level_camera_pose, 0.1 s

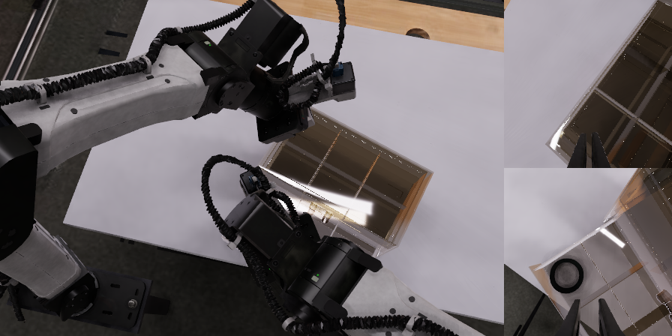R 29 644 122, -15 90 41, 91 -4 42, 18. L 83 591 288, 62 79 7, 10 1 -100, 6. Camera 709, 0 94 34, 100 0 0
R507661280485590541591496542018 L521648322562579507510501400006

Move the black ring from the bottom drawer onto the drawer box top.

R502661283476586544588500548018 L518649321558581506511499401006
